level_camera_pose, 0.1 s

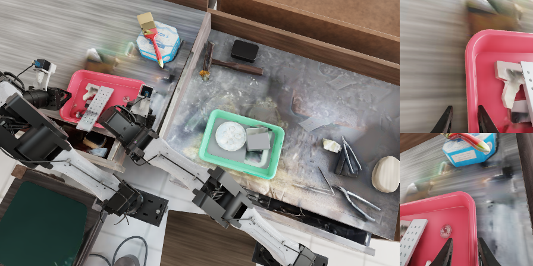R -195 841 344, -8 58 81, 91 38 -18, 32. L -449 863 386, 32 81 49, 94 -22 -24, 31. Camera 892, 0 96 28, 100 0 0
R451710336492558581591538482032 L388716346532581549594478476031

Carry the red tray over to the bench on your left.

R454711335496561579590536477032 L391711349540573555592467478032
